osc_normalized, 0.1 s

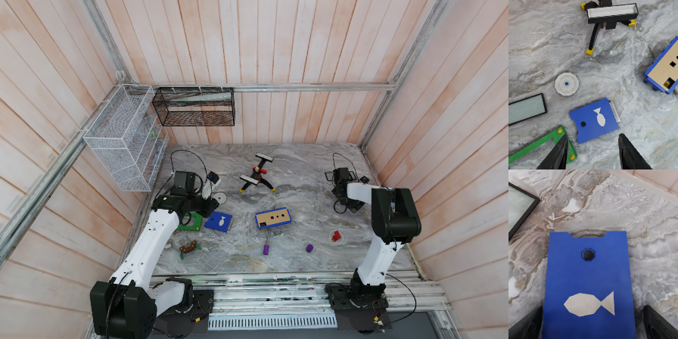R 394 -398 15, 31 -53 -79, -86 -51 2, 91. L 299 213 177, 49 -35 -79, -58 -81 0, 47. Camera -117 59 880, 63 -1 -78, -2 -100 0

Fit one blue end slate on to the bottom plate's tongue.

[-0.001, 0.002, 0.001, 0.000, 0.000, 0.000, -1.00, 0.000, 0.000, 0.000, 0.000, 0.000, 0.000, -0.01]
